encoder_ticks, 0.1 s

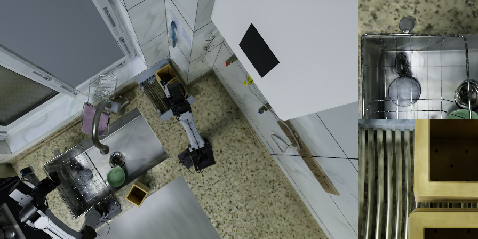R joints -11 77 57 -37 -8 -11, 342 -355 146, 56 3 -83, 3 -100 -1, 7. L joints 12 77 97 -83 7 11, 280 349 300, 47 -2 -88, -2 -100 2, 95. Camera 64 -240 1510, 9 -6 -99, -54 -84 0
1919,2923,2696,1628,1960,1927,7,2190,2925,3151,1106,2129,2174,95

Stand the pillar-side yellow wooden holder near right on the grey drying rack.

1919,2921,2695,1628,1961,1928,40,2190,2925,3151,1106,2129,2174,95
